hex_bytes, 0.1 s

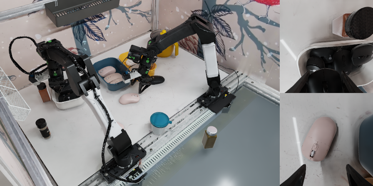R -23 802 909, -33 92 -19, -54 -2 84, 75. L -411 741 847, -15 98 9, -29 -13 95, 57. Camera 859, 0 68 73, 100 1 0

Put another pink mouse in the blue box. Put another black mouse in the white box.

8067F97FB8148067F43167FC7FC81F8097FE7F8927
